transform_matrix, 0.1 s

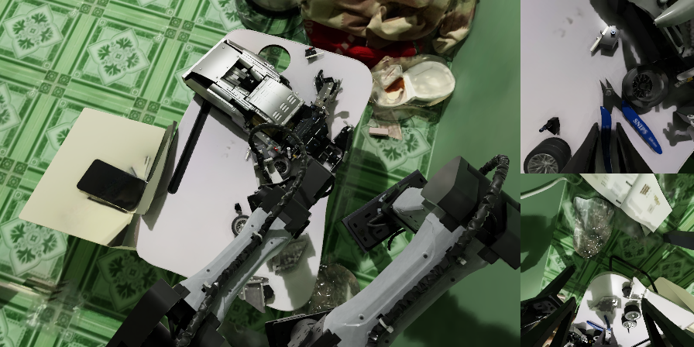R -74 1 97, 0 -1 -100, 36 93 -1, 84. L 168 -90 22, 36 -8 -93, -22 -97 0, 24. Camera 59 5 799, 20 -13 -97, -54 -84 0
right matrix: -0.934 0.357 0.001 -0.074 0.357 0.934 -0.007 0.001 -0.004 -0.006 -1.000 0.097; gripper: 0.084
left matrix: 0.905 -0.223 0.362 0.168 -0.207 -0.975 -0.083 -0.090 0.372 0.000 -0.928 0.022; gripper: 0.024

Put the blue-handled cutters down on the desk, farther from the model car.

right matrix: -0.935 0.355 0.001 -0.074 0.355 0.935 -0.008 0.001 -0.004 -0.007 -1.000 0.097
left matrix: 0.906 -0.226 0.356 0.169 -0.212 -0.974 -0.078 -0.089 0.365 -0.005 -0.931 0.014; gripper: 0.023
